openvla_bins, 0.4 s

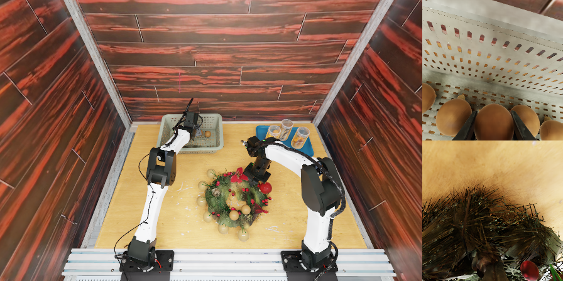R 188 201 903, -15 76 64, 79 48 -38, 0. L -109 -55 1147, -2 -8 100, 97 -26 0, 38. Camera 892, -1 -64 -77

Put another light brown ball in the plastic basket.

128 128 128 128 128 128 2 128 128 128 129 129 128 88
